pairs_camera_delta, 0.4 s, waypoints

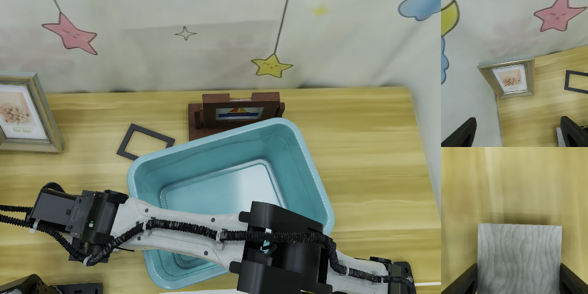R -260 163 672, -43 27 86, 7 -94 32, 80. L -390 -62 476, -3 -32 95, 98 20 10, 93. Camera 726, 3 -33 -95

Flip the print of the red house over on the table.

R: position x=-6 y=+8 z=+16 rotation rx=-0.4 ry=+0.7 rz=+0.2 grip=-19 | L: position x=-1 y=+6 z=+7 rotation rx=-3.4 ry=+0.4 rz=+1.3 grip=+1
